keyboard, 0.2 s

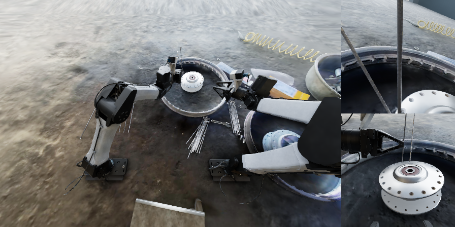R 259 420 356, -76 23 61, 63 2 78, 39. L 72 454 510, 62 12 78, 77 -30 -57, 2. Camera 562, 0 91 41, 100 0 0

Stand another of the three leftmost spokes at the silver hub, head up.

L> d1 f4 s1 x2
